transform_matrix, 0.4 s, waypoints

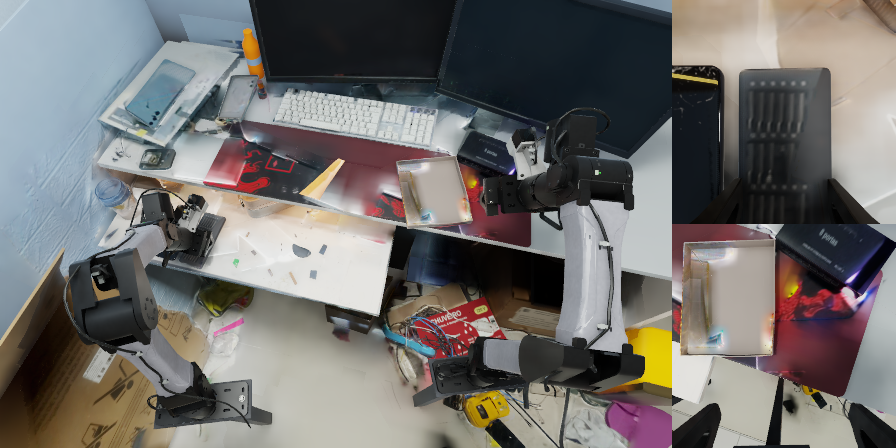R 276 -357 303, 46 0 -89, -2 -100 -1, 92. L 406 341 22, 42 -16 -89, -39 -92 -2, 59. Camera -97 5 936, 49 -3 -87, -10 -99 -2
right matrix: 0.887 -0.021 0.461 0.276 -0.024 -1.000 0.002 -0.357 0.461 -0.013 -0.888 0.303; gripper: 0.092
left matrix: 0.822 -0.389 0.417 0.406 -0.355 -0.921 -0.160 0.341 0.446 -0.017 -0.895 0.022; gripper: 0.059

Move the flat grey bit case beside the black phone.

right matrix: 0.896 -0.038 0.442 0.300 -0.037 -0.999 -0.010 -0.356 0.442 -0.008 -0.897 0.289; gripper: 0.077
left matrix: 0.821 -0.393 0.414 0.404 -0.357 -0.919 -0.164 0.339 0.445 -0.013 -0.895 0.019; gripper: 0.074
